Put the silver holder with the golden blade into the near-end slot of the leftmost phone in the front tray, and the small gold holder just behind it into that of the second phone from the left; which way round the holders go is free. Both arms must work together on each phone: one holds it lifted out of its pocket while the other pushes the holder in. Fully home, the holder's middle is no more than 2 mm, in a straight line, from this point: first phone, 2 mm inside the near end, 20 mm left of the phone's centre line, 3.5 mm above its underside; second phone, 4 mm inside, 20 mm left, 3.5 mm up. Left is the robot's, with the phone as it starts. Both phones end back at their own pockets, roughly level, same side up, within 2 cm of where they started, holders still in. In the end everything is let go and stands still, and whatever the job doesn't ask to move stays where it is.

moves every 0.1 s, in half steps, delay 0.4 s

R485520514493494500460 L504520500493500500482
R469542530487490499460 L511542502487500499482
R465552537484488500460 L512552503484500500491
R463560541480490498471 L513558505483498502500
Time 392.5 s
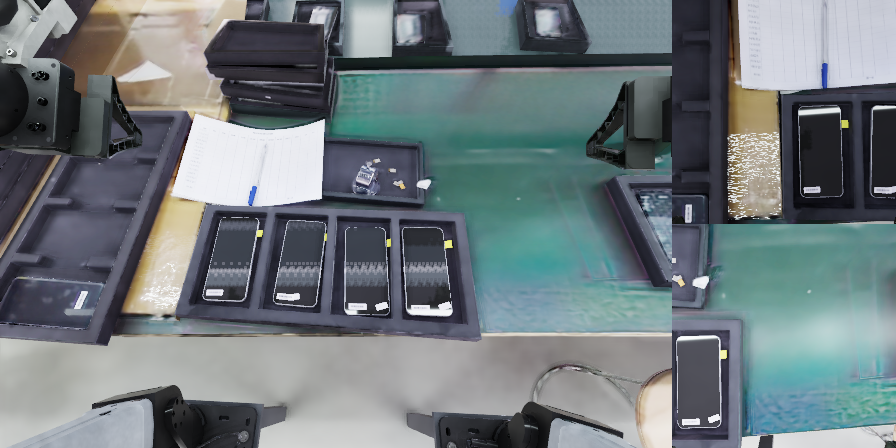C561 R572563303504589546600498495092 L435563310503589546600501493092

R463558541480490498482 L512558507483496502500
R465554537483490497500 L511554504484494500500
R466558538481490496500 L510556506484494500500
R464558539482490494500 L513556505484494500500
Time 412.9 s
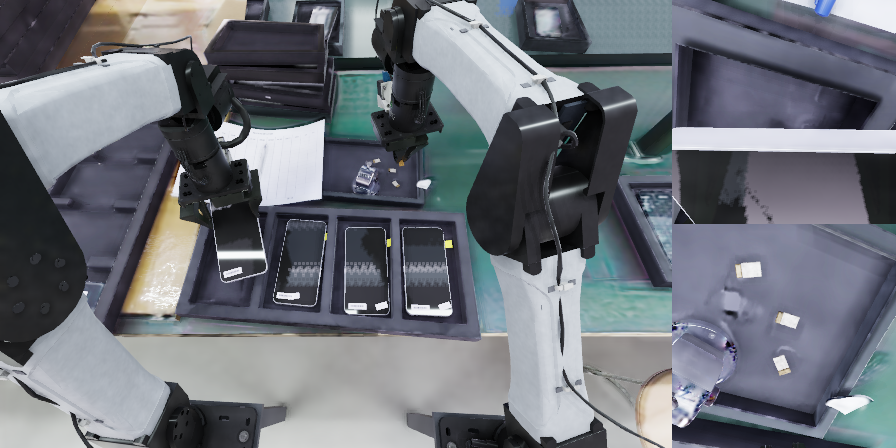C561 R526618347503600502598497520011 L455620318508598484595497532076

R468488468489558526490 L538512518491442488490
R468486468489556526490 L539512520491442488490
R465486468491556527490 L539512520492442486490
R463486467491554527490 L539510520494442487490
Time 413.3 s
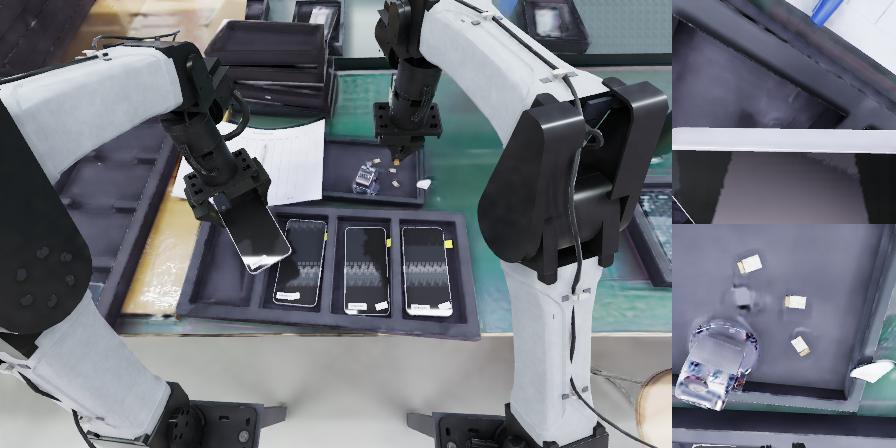C561 R523614344495600502600505494011 L459618320517598486581495558076

R461488464490554529490 L540508519494442487490
R459488463493552528490 L540506511492442486490
R460490461493552528490 L539506509492442486490
R461490459492552526490 L537504503494440487490
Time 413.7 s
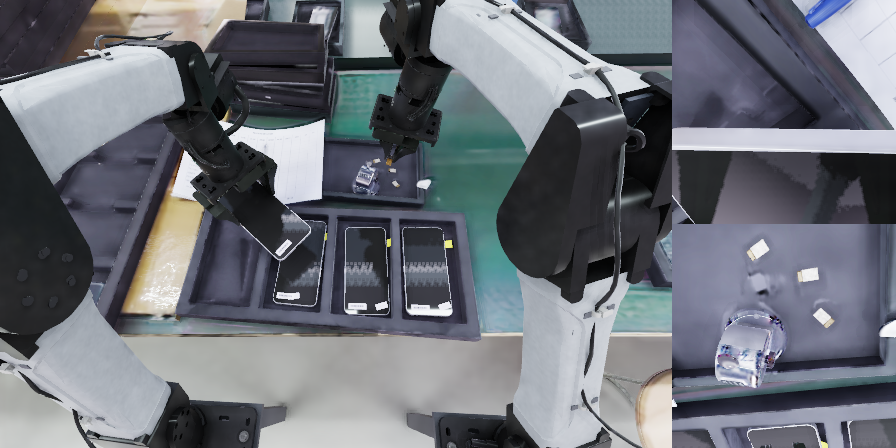C561 R519610341484599505594516469011 L463618324524597492562491578076

R465492461492550526490 L536500502494442487490
R474500469491538520490 L528500495493456489490
R479508469489536515490 L525502496494460490490
R479514472490534513490 L523506497494464490490
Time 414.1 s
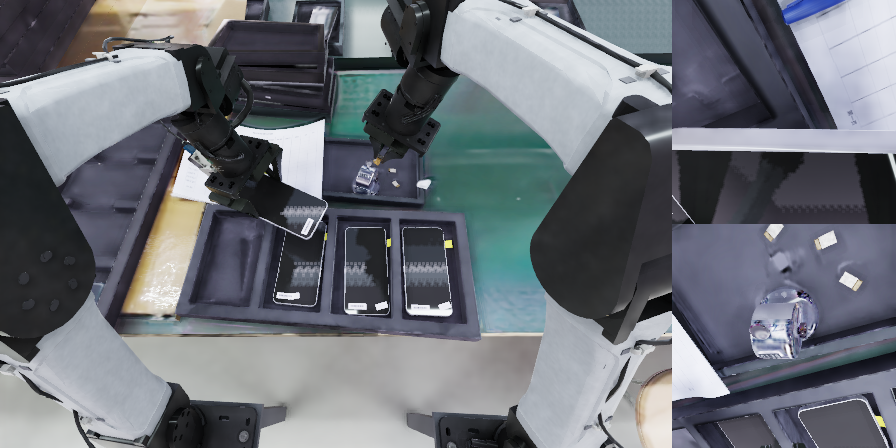C561 R514606338474596513581529448011 L468618329529596501538487592076

R479516472491532511490 L523506497496466491490
R488514477491524508490 L516506496495474493490
R491516479493524505490 L516506496495476493490
R491520479493526505490 L517506498497474494490
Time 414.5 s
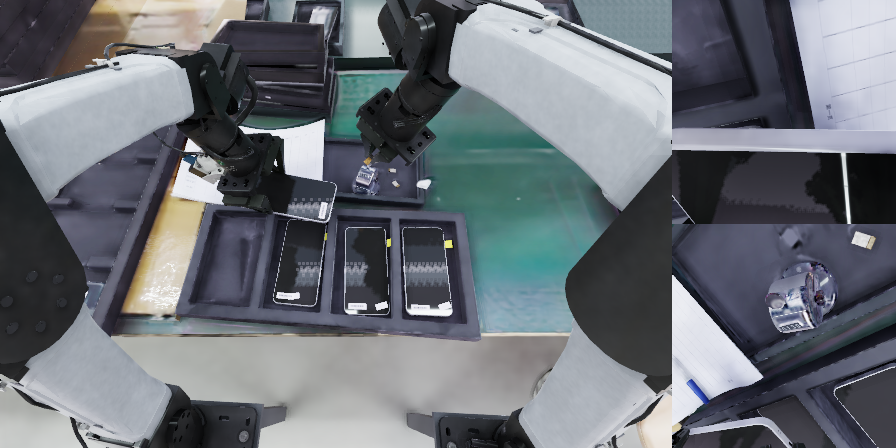C561 R510604335469593520567536435011 L471617330532595509517485597076

R489522475492528502490 L520506498497472494490
R491522479493530500490 L518506497499472495490
R499522486494522499490 L510508494498480496490
R506522490494516499490 L504508493497486498490
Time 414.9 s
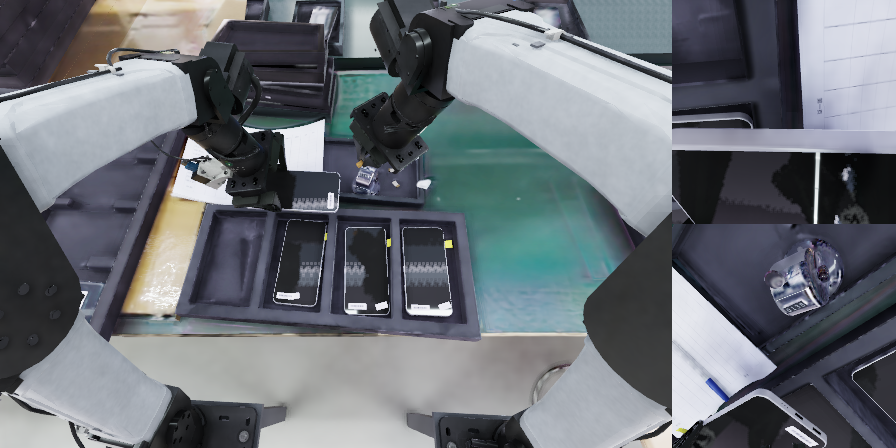C561 R507603333467592523558538428011 L473617332533594513504485599076

R509522492495510497490 L501510491496492500490
R508520491495506497490 L502510492
R508520491497504498490 L502510492
R508520491 L502510492
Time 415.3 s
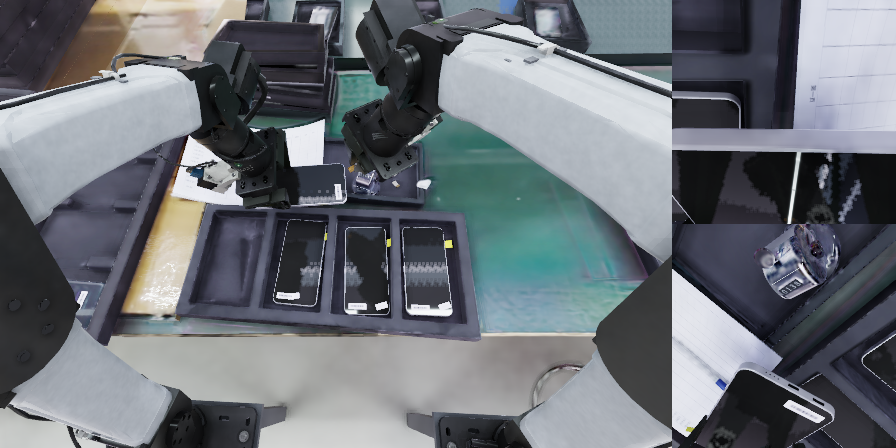C561 R505603332468592525550538423011 L475616332533593517493484599076

R505516491 L501508494
R502508497 L502504497
hold
hold
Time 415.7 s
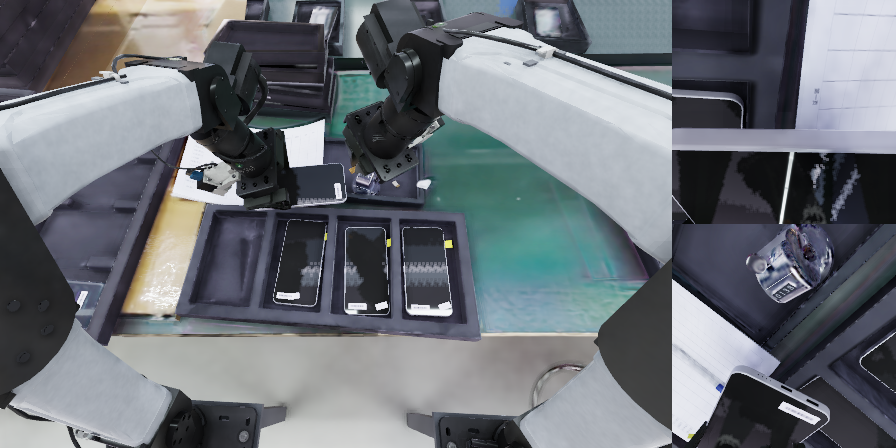C561 R505604331469592525549538421011 L475617332532593517491485599076

hold
hold
hold
R504522500495502497490
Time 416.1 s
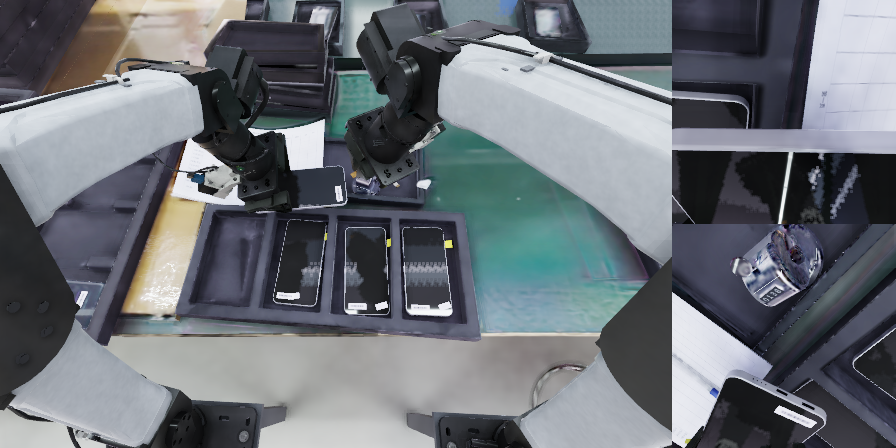C561 R506606331470592524549537421011 L475617331532593516491486599076

R506536501490502494490
R506542501487502495490
R505552503485502494490
R503554502485502494490
R503550502487500495490
R503546502487500495490
R503544502489500496490
R503544502489500496490
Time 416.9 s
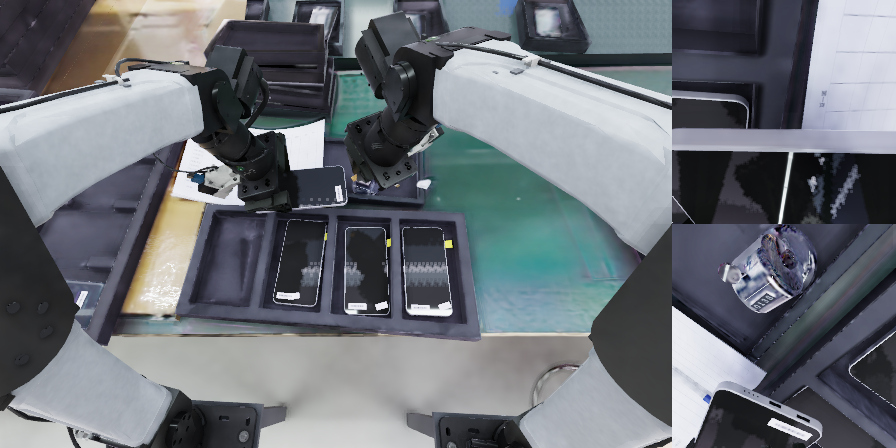C561 R506609331472593521549533419011 L475617331532593517491486599076

R502542501489500496490
R502540501490500497490
R499534502490500497490
R499528502492500498490
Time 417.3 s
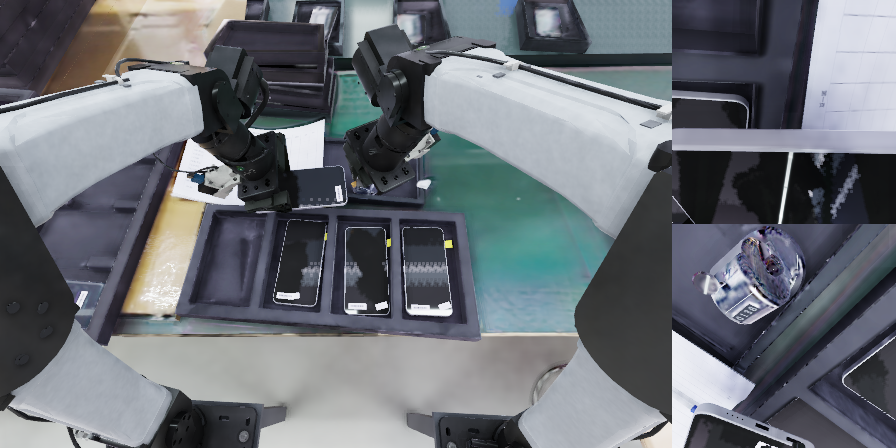C561 R506612330473594519549530418011 L475617331532593517491486599076

R500528500492500498490
R500526500492500498490
R500526500492500498490
R499520502494500499490
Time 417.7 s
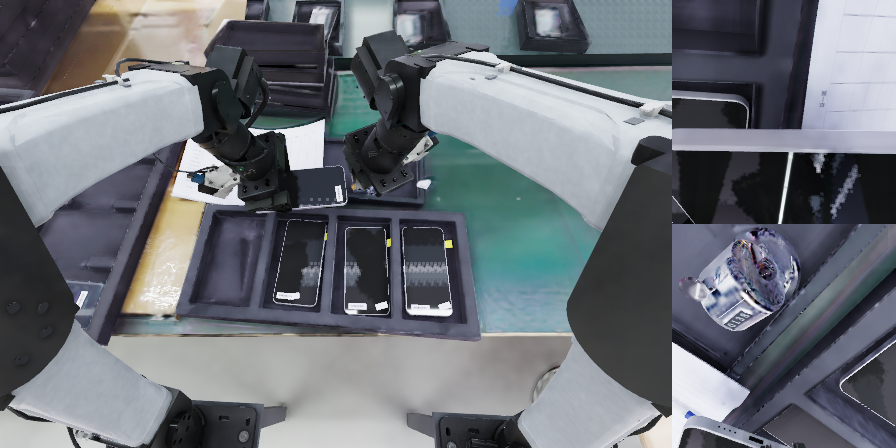C561 R506614331473595518549529418011 L475617331532593517491486599076

R499508502
R498498503
R498494503
R498494503
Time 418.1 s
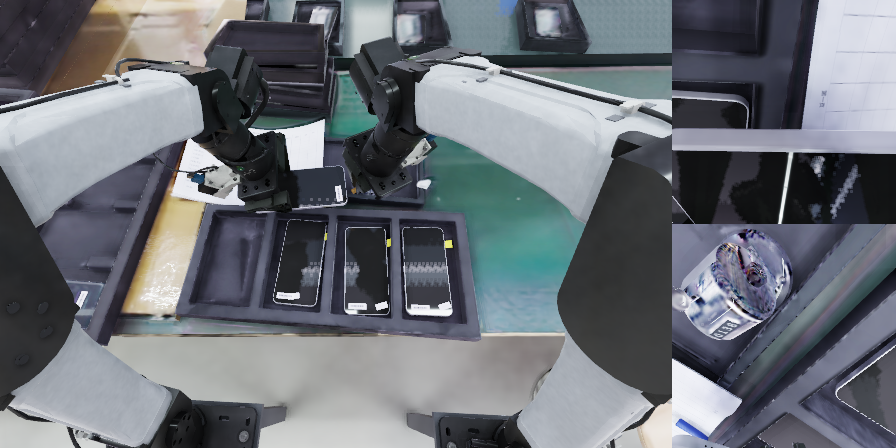C561 R506618330475596515550526417011 L475617331532593517491486599076

R497494505
R498494503
R498496503
hold
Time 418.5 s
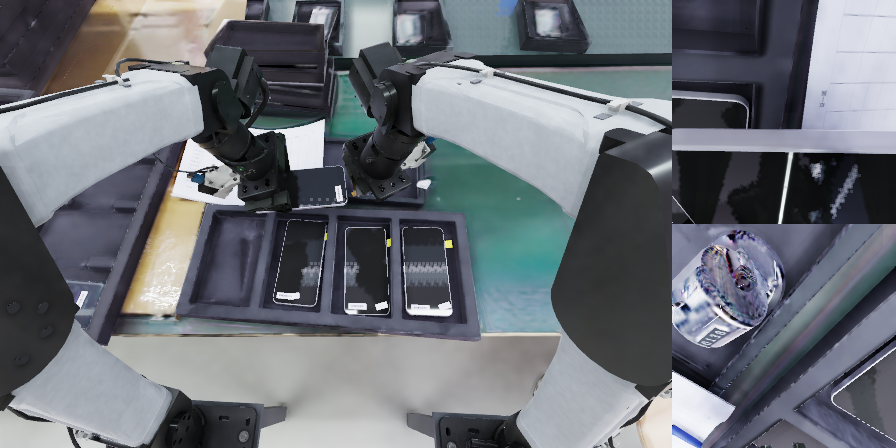C561 R506618330475596514550525417011 L475617331532593517491486599076

hold
R497500498
R493500496
R493498496500498500490
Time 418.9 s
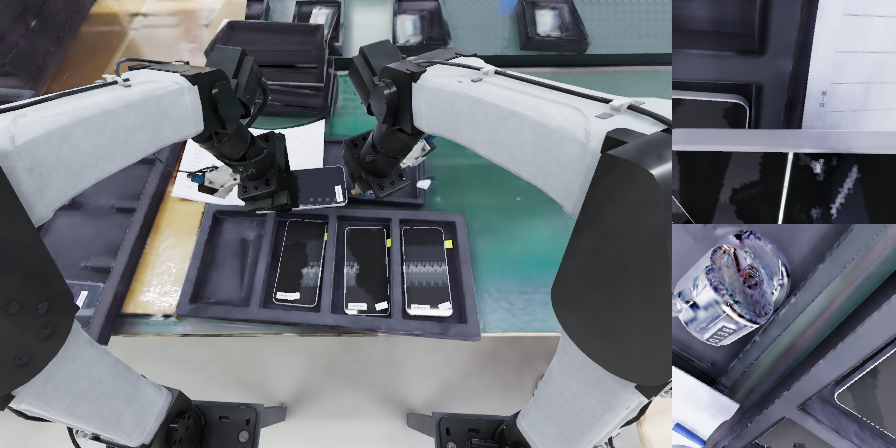C561 R506617331475596515550526417011 L475617331532593517491486599076

R491496495
R490496494
R488498493503496499490
R486498492
R488498493
R488498493500496500490
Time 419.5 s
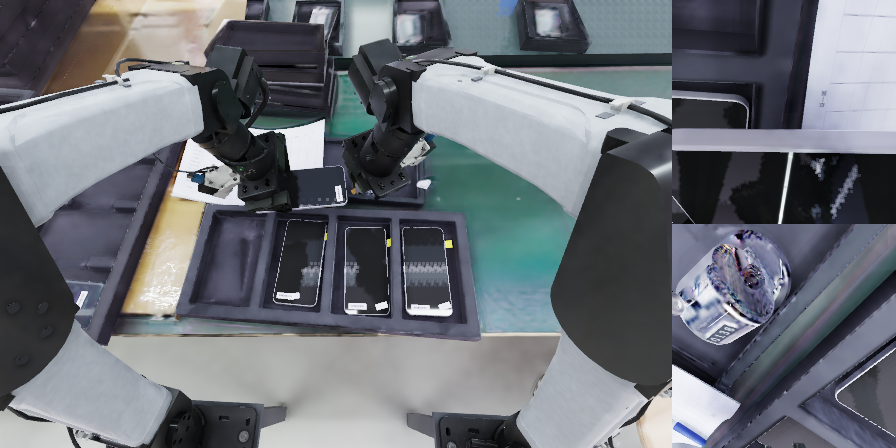C561 R506617330475596514550526417011 L475617331532593517491486599076

R490498494
R488498493
R488498493
R486498492502496501490
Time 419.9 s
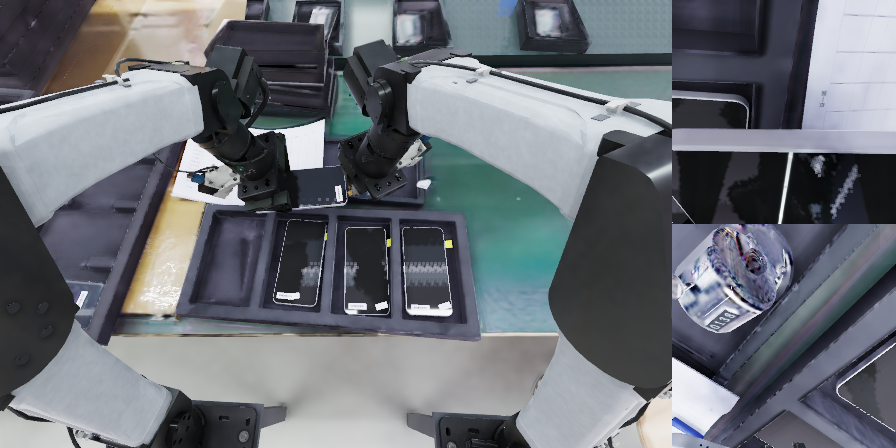C561 R504617330474596514551526418011 L475617331532593517491486599076

R484498491
R500500500500500500490
R500500500
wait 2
R498494499
R496488500502500504490
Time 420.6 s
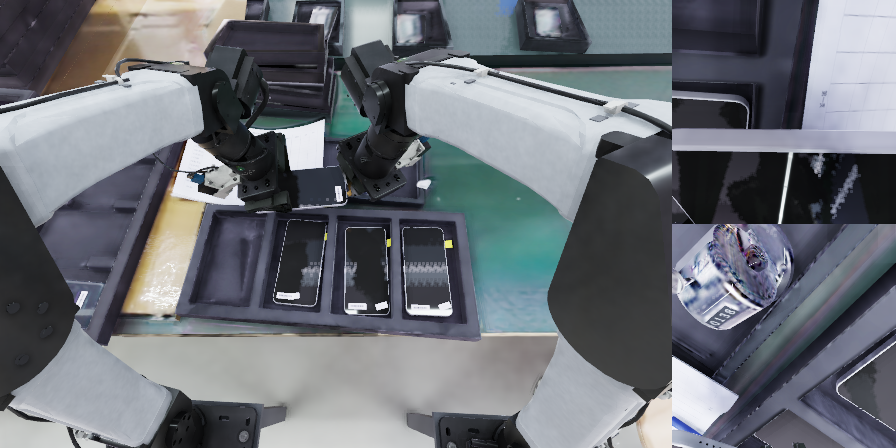C561 R504617329475596514551526418011 L475617331533593517491486599076

R496484500
R494482499504498505490
R494480499503498506490
R492478498503498506490
R492476498505498507490
R492474498505498507490
R492472498505498507490
R491470499507498508490
R491468499507498508490
R492466498507498508490
R491464499507498508490
R491462499508498509490
R491458499508498509490
R491458499508498509490
R491454499510498510490
R491452499510498510490
R491452499510498510490
R491450499510498510490
R491448499510498510490
R491446499512498511490
R500500500500500500490
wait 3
R495496504502500504490
R491496508504500505490
R487494511505498507490
R485492514507498508490
R484490516508498509490
R482488519510498510490
R483486522510498510490 L504502498
R483486522510498510490 L506502494
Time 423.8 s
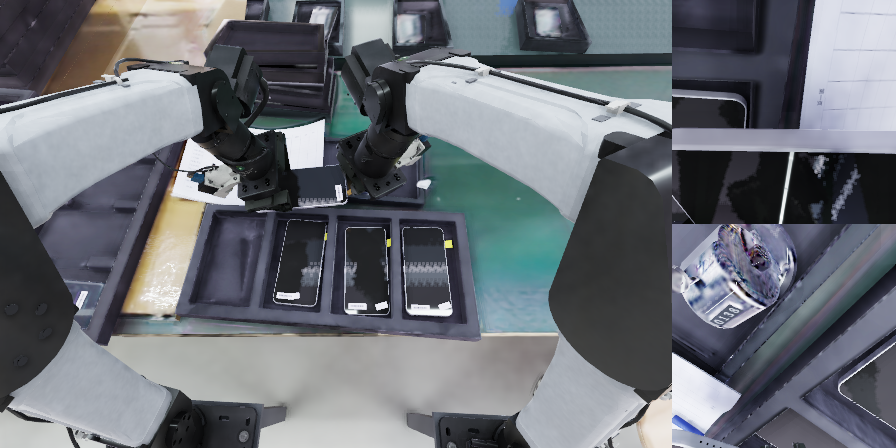C561 R504617330474596515551526418011 L475617332532593517491485598076

R482482524513498510490 L507502492498504496490
R479480527515498511490 L507500495499504495490
R480478530516498512490 L510500494499506495490
R500500500500500500490 L500500500500500500490
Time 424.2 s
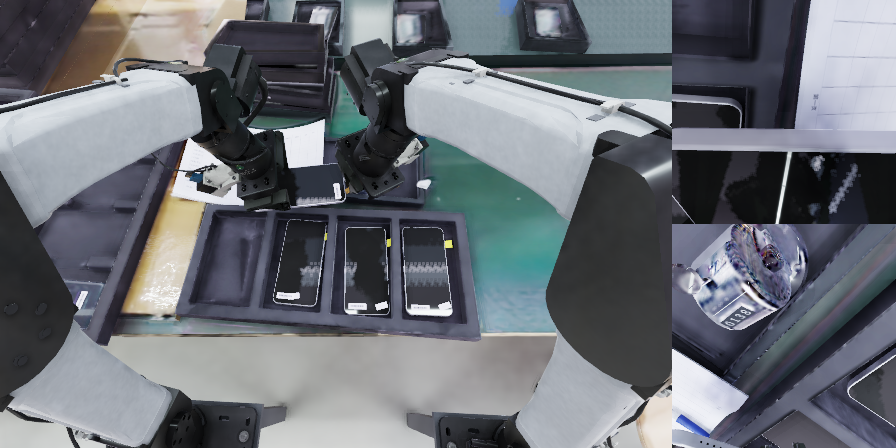C561 R503617331473595516551528419011 L474617332531593518489484598076

R500500500 L500500500
hold
R498498508
R498498508
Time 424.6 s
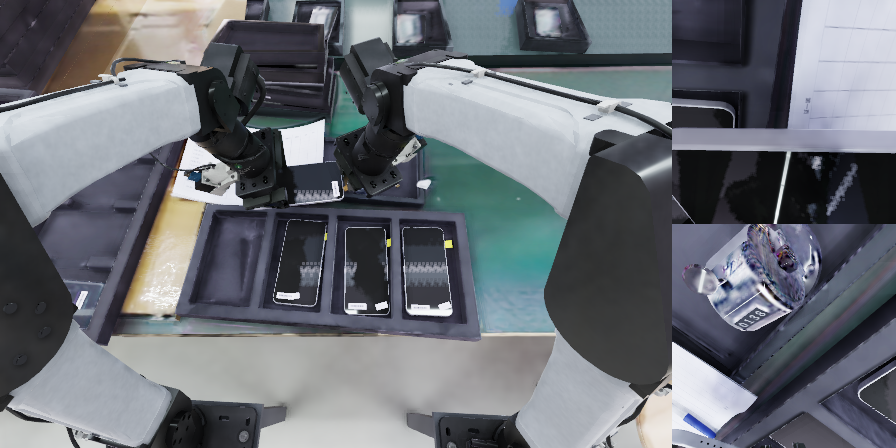C561 R502617332472594518551530419011 L474617333531593520489483598076

R497498505498516503490
R498498503494530506490
R497500501488544509490
R497500498485550510490
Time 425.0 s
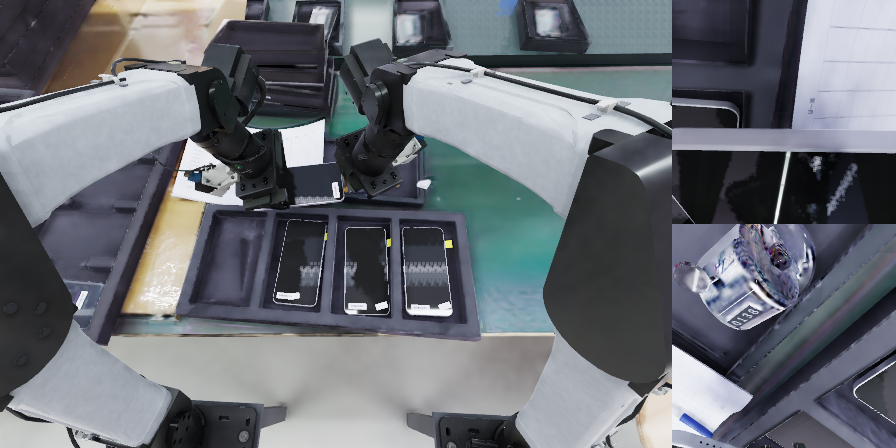C561 R502617332473595516551529419011 L474617333531593519489484598076

R497500498485554510490
R495500497483556509490
R493500496488540509490
R490500494492526507490
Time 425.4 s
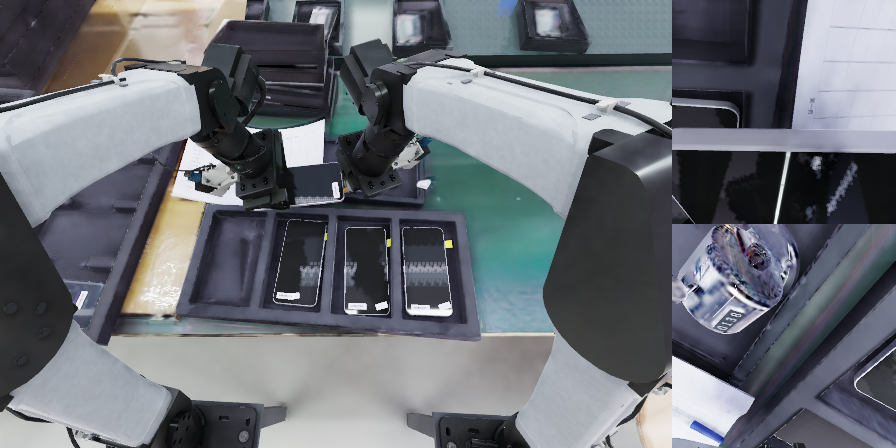C561 R503617331473595515537525410011 L474617333531593519489484598076

R489500491494512506490
R487498490494506506490
R486500488494500506490
R483498486494498506490
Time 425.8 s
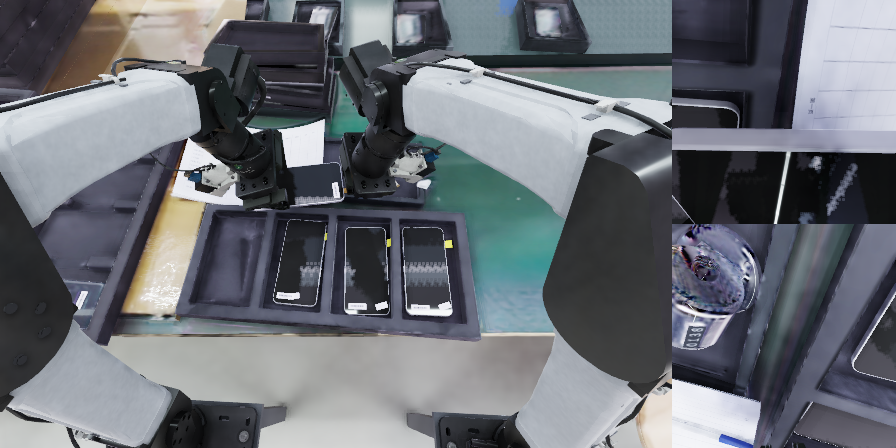C561 R503617330473595514516519403011 L474617333531593519489484598076

R481498485495498509490
R482498483493498508490 L498500503
R481498485493496508490 L497500505
R480498484494496510490 L497500505
